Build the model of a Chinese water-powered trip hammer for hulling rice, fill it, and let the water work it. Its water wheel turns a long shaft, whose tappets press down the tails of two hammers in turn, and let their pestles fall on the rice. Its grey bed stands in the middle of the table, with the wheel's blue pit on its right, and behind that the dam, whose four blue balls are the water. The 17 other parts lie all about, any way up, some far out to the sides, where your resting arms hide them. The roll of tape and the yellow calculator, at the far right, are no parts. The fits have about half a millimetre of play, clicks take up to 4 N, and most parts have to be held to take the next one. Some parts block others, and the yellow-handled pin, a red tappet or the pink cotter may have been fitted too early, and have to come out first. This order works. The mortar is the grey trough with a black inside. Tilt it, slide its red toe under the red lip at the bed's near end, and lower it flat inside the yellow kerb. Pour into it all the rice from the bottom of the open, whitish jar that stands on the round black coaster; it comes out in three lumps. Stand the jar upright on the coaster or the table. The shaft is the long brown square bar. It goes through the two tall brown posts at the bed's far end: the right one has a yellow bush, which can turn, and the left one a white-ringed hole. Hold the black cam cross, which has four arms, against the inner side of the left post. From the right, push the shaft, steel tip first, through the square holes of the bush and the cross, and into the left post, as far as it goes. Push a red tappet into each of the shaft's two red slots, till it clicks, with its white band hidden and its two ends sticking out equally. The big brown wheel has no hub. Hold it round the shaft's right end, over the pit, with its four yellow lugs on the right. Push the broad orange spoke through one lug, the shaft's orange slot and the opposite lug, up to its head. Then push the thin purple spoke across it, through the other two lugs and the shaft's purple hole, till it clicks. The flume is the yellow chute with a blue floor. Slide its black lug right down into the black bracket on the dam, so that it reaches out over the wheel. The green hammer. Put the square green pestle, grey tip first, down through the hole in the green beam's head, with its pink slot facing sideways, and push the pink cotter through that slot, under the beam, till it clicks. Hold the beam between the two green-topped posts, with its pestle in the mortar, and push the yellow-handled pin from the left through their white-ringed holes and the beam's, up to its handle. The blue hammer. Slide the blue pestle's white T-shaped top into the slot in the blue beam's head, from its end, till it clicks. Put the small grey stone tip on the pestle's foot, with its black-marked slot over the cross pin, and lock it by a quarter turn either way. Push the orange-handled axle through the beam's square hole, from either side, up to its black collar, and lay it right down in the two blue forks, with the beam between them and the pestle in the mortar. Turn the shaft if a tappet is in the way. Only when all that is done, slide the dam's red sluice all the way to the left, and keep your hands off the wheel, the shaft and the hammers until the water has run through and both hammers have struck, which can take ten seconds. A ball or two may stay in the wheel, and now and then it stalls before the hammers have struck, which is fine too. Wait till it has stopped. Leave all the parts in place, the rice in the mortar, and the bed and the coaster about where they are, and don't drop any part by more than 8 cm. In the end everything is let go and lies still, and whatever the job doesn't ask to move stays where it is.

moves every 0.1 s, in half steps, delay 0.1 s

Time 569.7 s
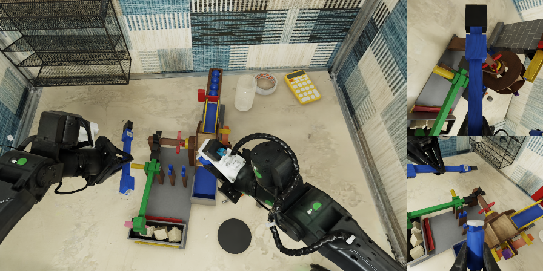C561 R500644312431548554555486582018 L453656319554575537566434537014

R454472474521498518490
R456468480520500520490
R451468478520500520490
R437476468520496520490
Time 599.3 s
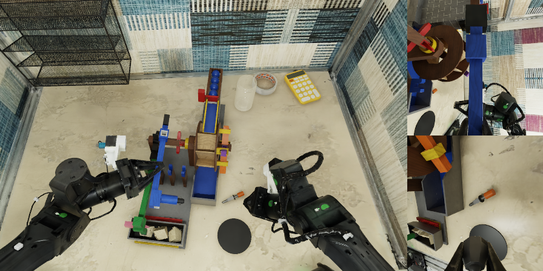C561 R528681300454583530585552488025 L475653314589515543517402498014

R444434503546466543490 L511456498521502482490
R442430502548464543490 L504448501522500487490
R442428502548464543490 L502452501519500490490
R444424501551466542490 L502460501516500491490
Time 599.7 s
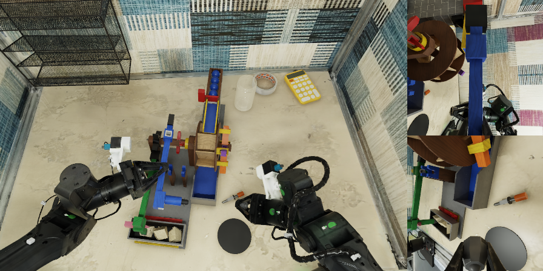C561 R521677298436568534575566508025 L477652313590508542512401494014

R446420501551466542490 L502462501515500493490
R445418499552466543490 L502466501515500493490
R446416497552464545490 L502474501510500495490
R447416493554464545490 L500480500508500496490
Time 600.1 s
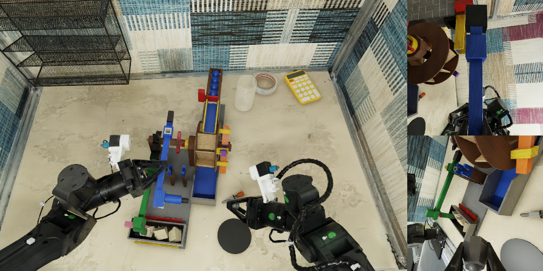C561 R515672297421550534560575528025 L477650314591504542509401490014

R448410491555464546490 L500488500
R448408489555466546490 L500492500
R451406488555466546490 L500494500
R452404486555466546490 L500494500
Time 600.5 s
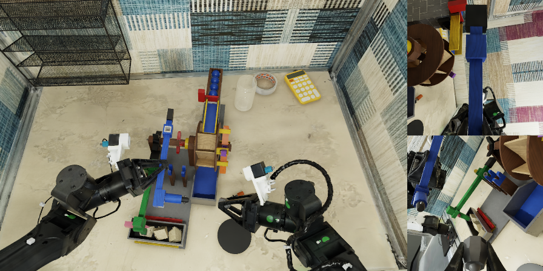C561 R509666295409529530540577549025 L477648313591503542508401488014

R453404483555466548490 L500496500
R456402481557468547490
R461400479555472546490
R472398479555476542490
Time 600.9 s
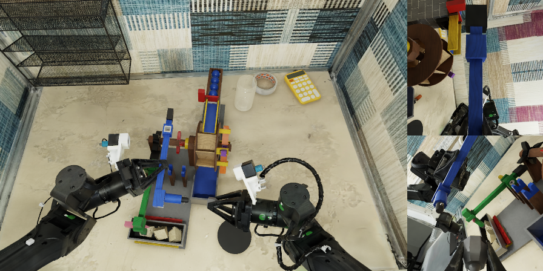C561 R502662295402510519520575563025 L477648313591502542508401487014

R475410480545484534490
R478426483536490524490
R480442486525492518490
R481452495519496513490
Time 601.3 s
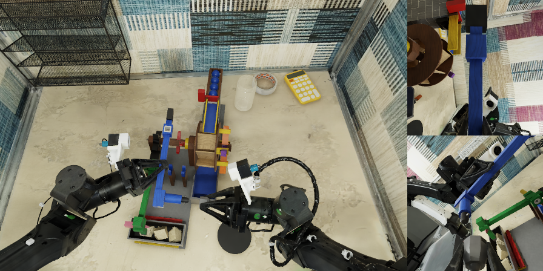C561 R497656293401496511506567574025 L477648313591502542508401487014

R480458501515498512490
R479456505515500512490
R483458506515502512490
R489460507515502510490
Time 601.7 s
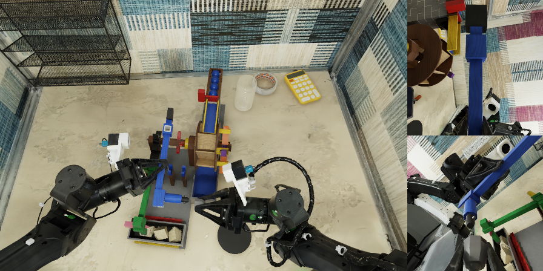C561 R495655292400495509503566575025 L477648313591502542508401487014

R493460506514502509490
R495462507514502509490
R496462505514502509490
R496464505514502509490
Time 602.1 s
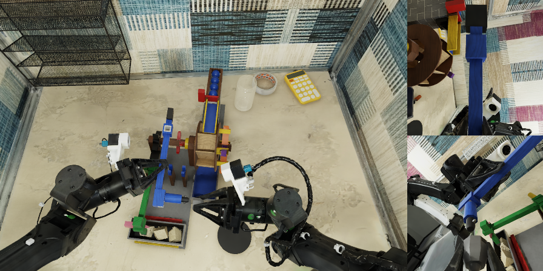C561 R494654292401494509503565576025 L477648313591502542508401487014

R497468503512502509490
R500476500509500505490
R501486498505500504490
R501492498
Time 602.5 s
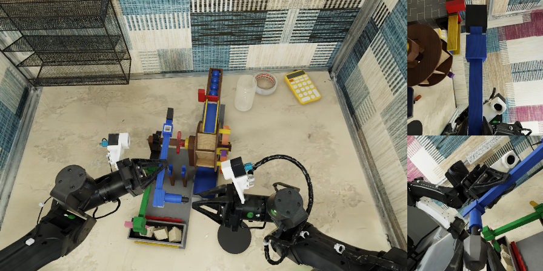C561 R493651293401491509502562578025 L477648313591502542508401487014

R501496498
hold
hold
hold
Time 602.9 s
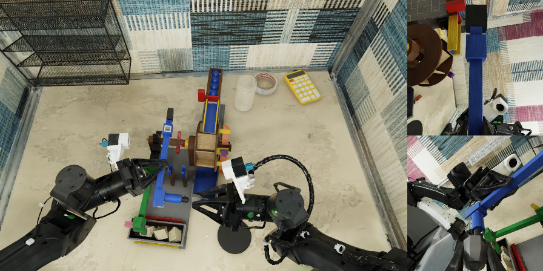C561 R494650293401490509501561579025 L477648313591502542508401487014

hold
R497506501
R492510504
R494510504
R496512505
R498508506
R498508506
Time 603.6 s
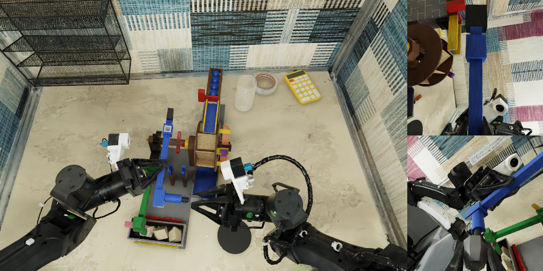C561 R493650293401489509500561580025 L477648313591502542508401487014

R498508506
R498508506
R499508504
R499504504
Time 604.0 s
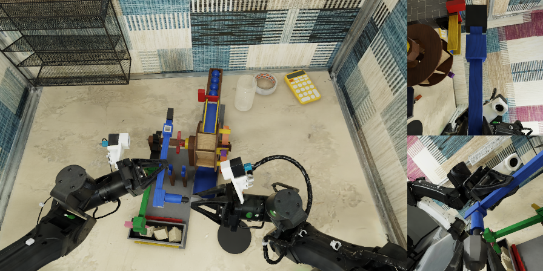C561 R493651293401489509501561579025 L477648313591502542508401487014

hold
hold
hold
hold
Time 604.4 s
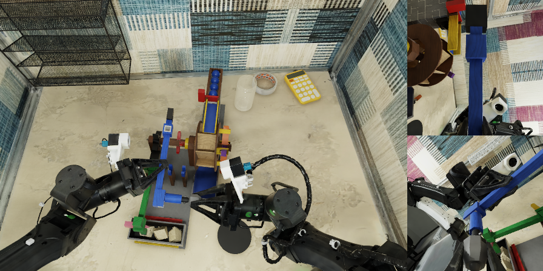C561 R493651293401490509501561579025 L477648313591502542508401487014

hold
R497504501
R495506502
R492504504
R489500502
R487494500
R483494500
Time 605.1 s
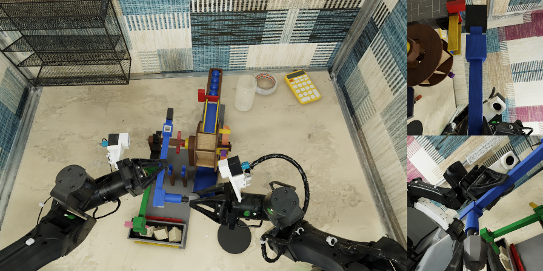C561 R492652294401490510502562578025 L477648314590502543508401488014

R500500500500500500490
R500500500 L503498497
R503500497 L504498495
R501500496 L504498495
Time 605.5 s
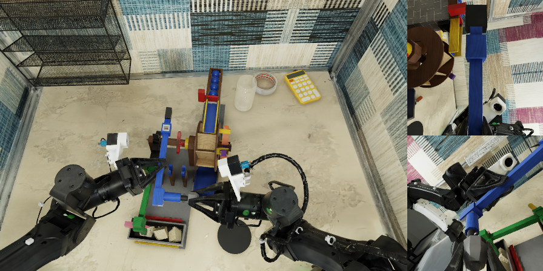C561 R491652295401490511502562578025 L477648314590502543508401488014

R502500494 L504500495
R503498492 L504498495
R503496491 L503498497
R503496491 L503498497
R503496491 L503498497
R503498492
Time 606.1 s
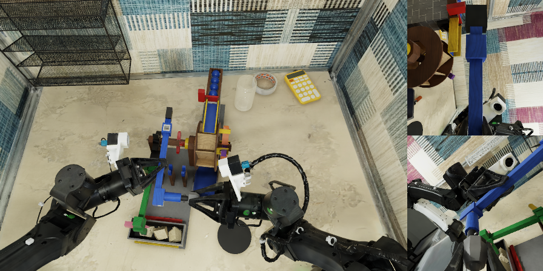C561 R492651295401490510502562579025 L477648314590502543508401487014

R503500492
R503498492
R503498492
R504500495
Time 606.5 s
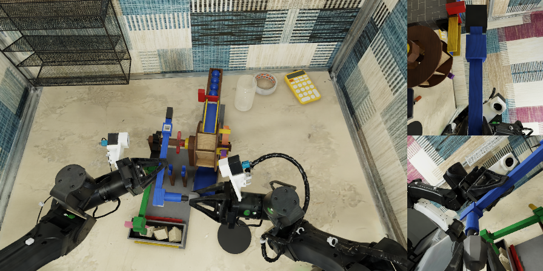C561 R492651294401490510502562579025 L477647314590502543508401487014

R503502497
R501502496
R501502496
hold
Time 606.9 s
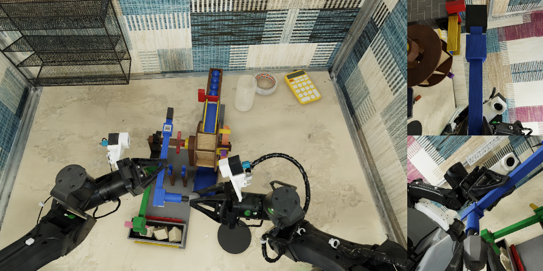C561 R492651294401490510502562578025 L478647313591502542508401488014

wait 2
L497502503
L497502503
L497502503
L497502503
L497502503
L497502503
L497502503
L497502503
hold
R497500497
R495500496
R493498495
R493498495
R496498500
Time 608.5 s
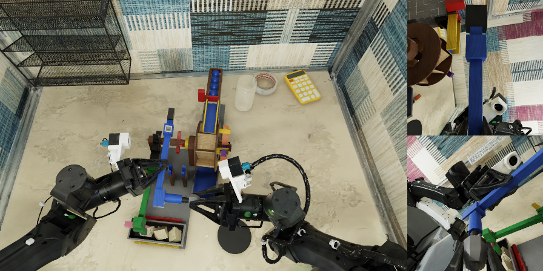C561 R492650293401490508500561579025 L478647313591502542508401488014

R497502503
R496506505
R496506505
R497506503
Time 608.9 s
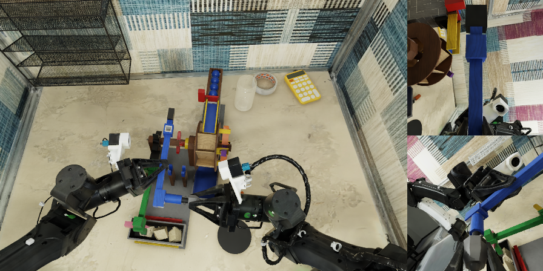C561 R492650292401489509500561579025 L478647313591502542508401487014

R496506505
R499506504
R499504504
R499502504
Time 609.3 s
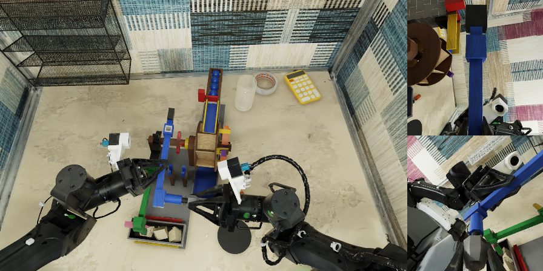C561 R491650293401490509501562578025 L478647313591502542508401487014

hold
hold
hold
hold
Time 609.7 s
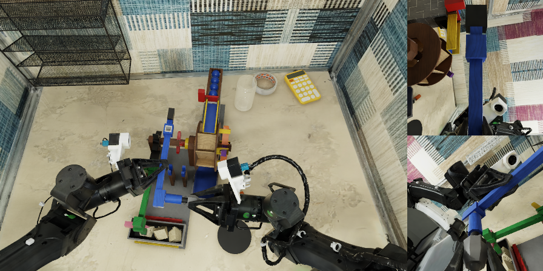C561 R491651293401491510502562578025 L478647313591502542508401487014

R496496500504500501490
R493494502505500504490
R489494502 L501502498
R488496504 L503502499
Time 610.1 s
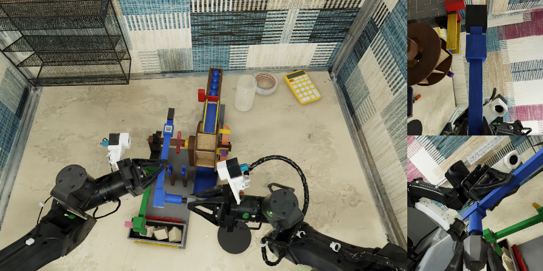C561 R491651293401490510502562578025 L478648313591502542508401487014

R486492503
R484490503504498501490
R487490501
R492494504
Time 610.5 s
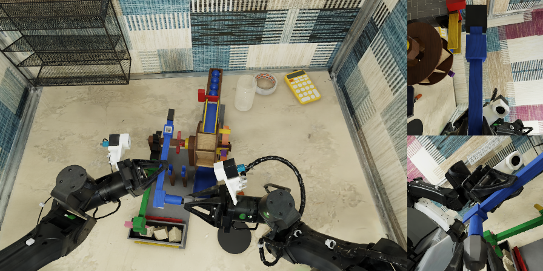C561 R489651292401490510501561579025 L478648313591502541508401488014

R495496502
R495496502
R497496503
R497496503
R497496503
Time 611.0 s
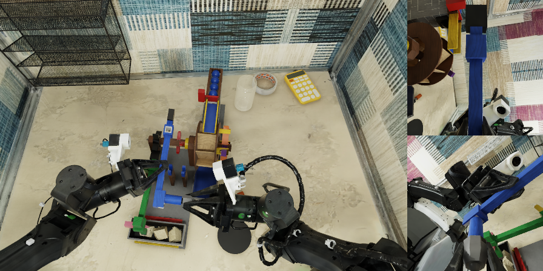C561 R489650293401490509501561579025 L478648313591502542508401487014

hold
hold
hold
hold
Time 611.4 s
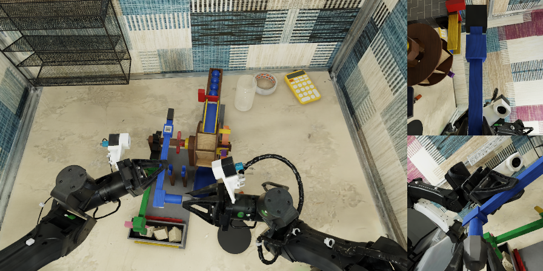C561 R488650293401490509501561579025 L478648313591502542508401487014

R498500499
R498498499
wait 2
R498498499517502500490
R498498499532504499490
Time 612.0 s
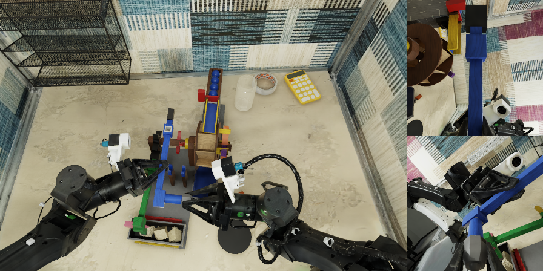C561 R488650293401490509501561580025 L478648313591502542508401487014

R498498499546506498490
R500496500555506497490
R501496498559506496490
R499496497559506496490
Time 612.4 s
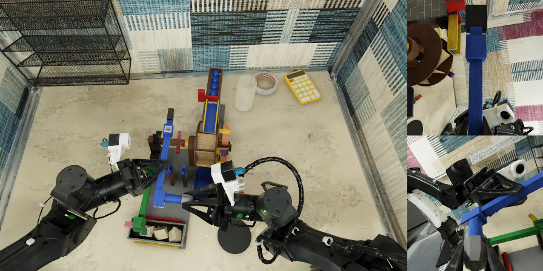C561 R488651293401490509504544590025 L478648313591502542508401487014

R500496500559508496490
R500496500559508496490
R500496500559508496490
R500496500559508496490
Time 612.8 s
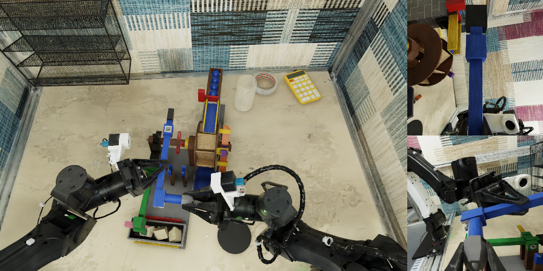C561 R488651293401490509507518598025 L478648313591502542508401487014

R500496500559508496490
R500496500559508496490
R500496500557508496490
R499496502557508496490
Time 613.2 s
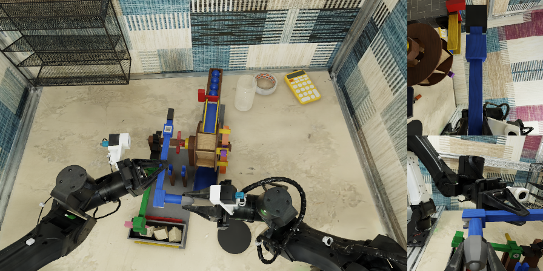C561 R488651293401490509510490599025 L478648313591502542508401488014

R499496502557508496490
R501496503557508496490
R501496503557508496490
R501496503557510496490
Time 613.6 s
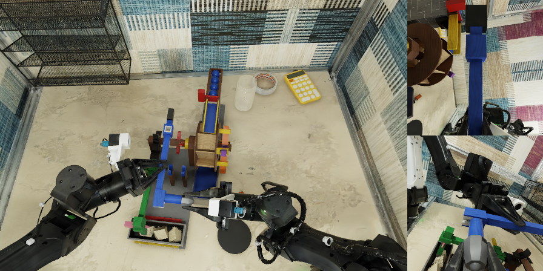C561 R488651293401490509513464592025 L478648313591502542508401488014

R501496503557510496490
R501496503557510496490
R501496503557510496490
R501496503557510496490
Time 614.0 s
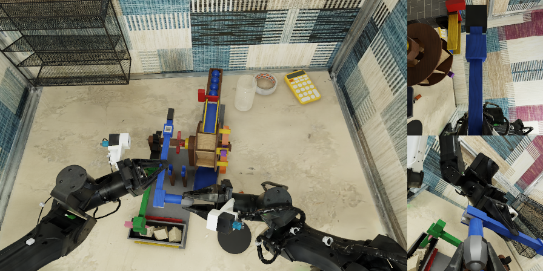C561 R488651293401489509514440579025 L478648313591502542508401487014

R500496504548508497490
R500498504537506499490
R500498504523506500490
R501498503513504500490
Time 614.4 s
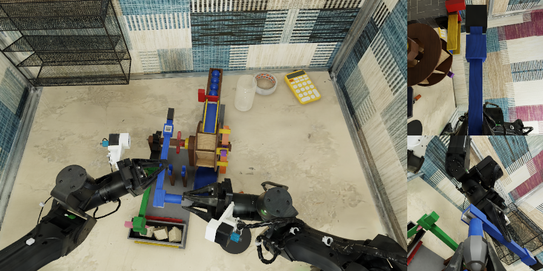C561 R488651293401489509515423563025 L478648313591502542508401487014

R501498503506502500490
hold
hold
hold
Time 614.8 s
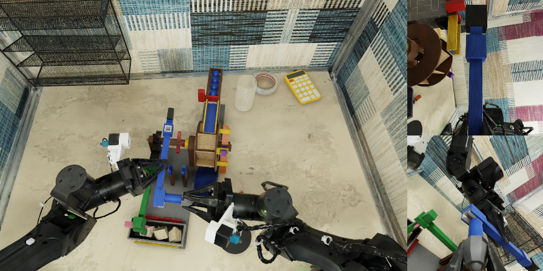C561 R488651293401489509515421559025 L478648313591502542508401487014

R504500501
R507500498 L501502498
R507500498498500499523
R505500498498500499523
R504500495498500499520
R504500495
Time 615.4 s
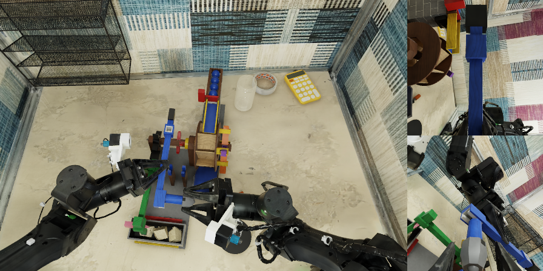C561 R488650293401489509515421559047 L478648313591502541508401487014

R503500497
R505502498
R519508490497496497500
R530514483497492497500
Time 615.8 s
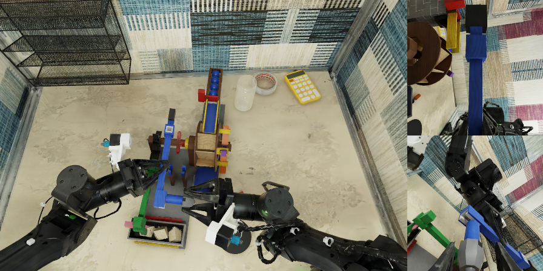C561 R488649293401488509515420558047 L478648313591502541508401487014

R554532482489490490500
R568546478479488482500
R560544477477488483500
R553550483469490474495
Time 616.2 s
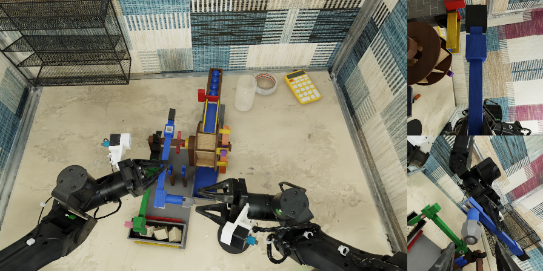C561 R497650292401490509513419558047 L478648313591502541508401487014

R551564493459494461495
R559570496453496453493
R557568489453494448500
R555574478447490448494
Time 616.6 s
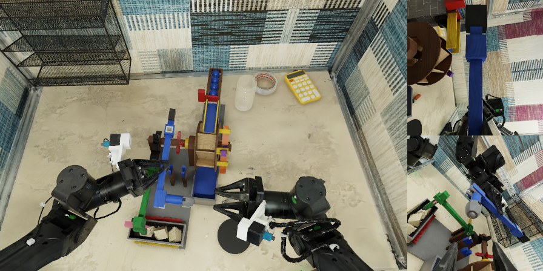C561 R506652294401505512504423563040 L478648313591502541508401487014

R559576468443488447500
R565568475447490446500
R567564486451492443500
R565572498451494443500
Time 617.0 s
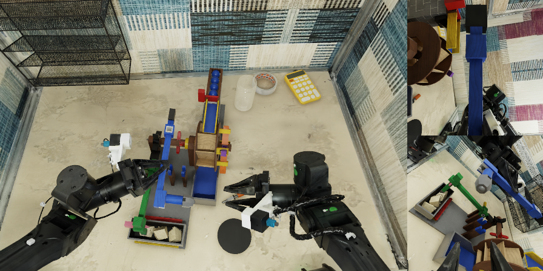C561 R513658297404527511489433574035 L478648313591502541508401487014

R560580505452496444500
R549594501453496448500
R542598496455496454500
R531574492466498466500
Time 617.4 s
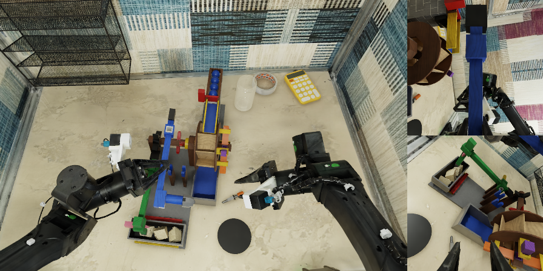C561 R521668304415553504474452584035 L478648313591502541508401487014

R529570502468498467500
R527570508470498465500
R523562508470498472500
R520562503470500472500
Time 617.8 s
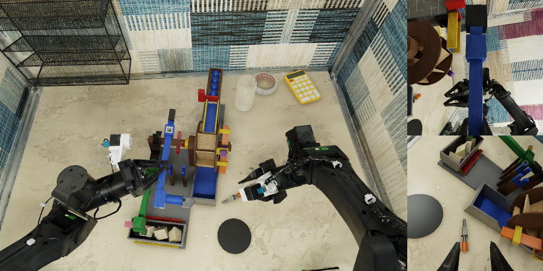C561 R525678308426567498467466588035 L478648313591502541508401488014

R518554498470500476500
R515548499472500477500
R513544494473502481500
R509532486473502486500
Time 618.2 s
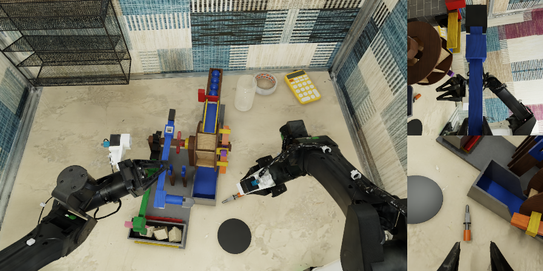C561 R527686312434575493463476590035 L478648313591502541508401488014

R506526485474502488500
R503524486476502491500
R501524485475502493500
R500524483474502495500
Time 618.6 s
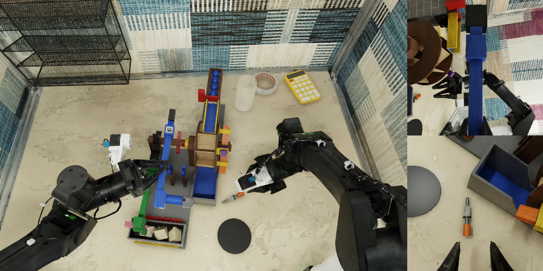C561 R528690314439578491462481591035 L478648313591502541508401488014

R500522483474502495500
R500522483476500495500
R499518480476500495500
R498512476478502496500
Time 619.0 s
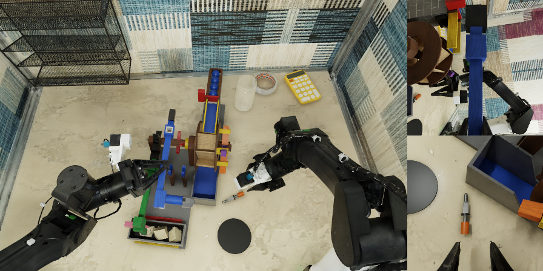C561 R529692316440580489462485591035 L478648313591502541508401488014

R498508471479502499500
R498506471479502499500
R498506471479502499500
R498506471481502499500
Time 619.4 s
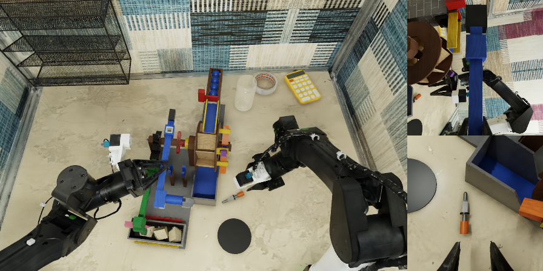C561 R529693316441580488462486591035 L478648313591502541508401488014

R499506474483500500500
R499504480487500500500
R499502487491500501500
R498500495
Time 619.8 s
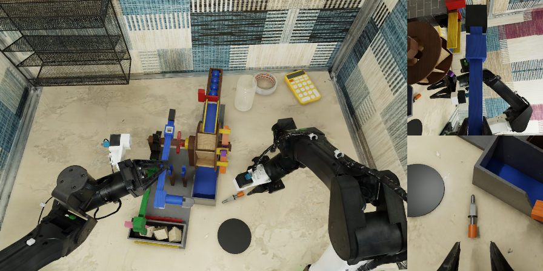C561 R529694313442580483462493592035 L478648313591502541508401488014

hold
hold
R499498504
R499496504
hold
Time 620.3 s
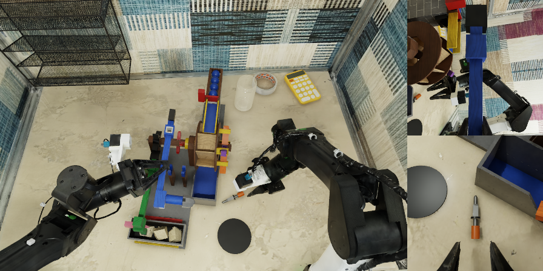C561 R529694313442579481462494592035 L478648313591502541508401488014

hold
hold
hold
R492516499495500502500
